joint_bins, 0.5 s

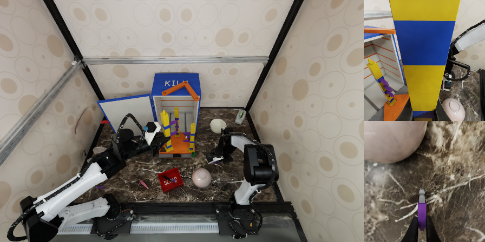R joints 1 97 55 -50 -13 -111, 266 -257 35, -4 24 -97, 93 36 5, 9. L joints -43 57 50 -3 16 4, 236 30 342, 51 -84 -16, -86 -52 -1, 22. Camera -145 -36 907, 64 0 -77, -1 -100 0

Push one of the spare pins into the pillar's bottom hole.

163 55 112 140 136 149 0 128 128 128 128 128 128 0
